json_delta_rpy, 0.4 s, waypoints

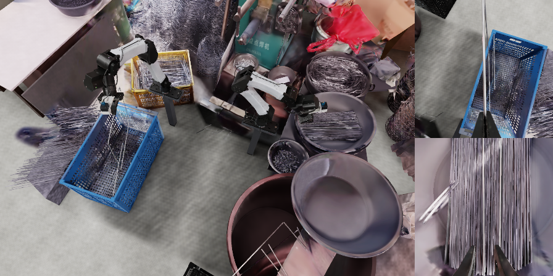R 49 -550 544, 26 -61 -75, -92 -39 0, 24. L -393 341 706, -46 -18 -87, -38 92 1, 4. Camera -847 -319 1762, 42 17 -89, 38 -92 0

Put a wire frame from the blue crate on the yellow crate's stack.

{"right": {"position": {"x": 8.1, "y": -18.6, "z": -44.1}, "rotation": {"roll": 0.2, "pitch": 0.9, "yaw": -0.1}, "grip": 0.26}, "left": {"position": {"x": -1.5, "y": 0.3, "z": -0.1}, "rotation": {"roll": 0.0, "pitch": 0.3, "yaw": 0.1}, "grip": 0.00}}
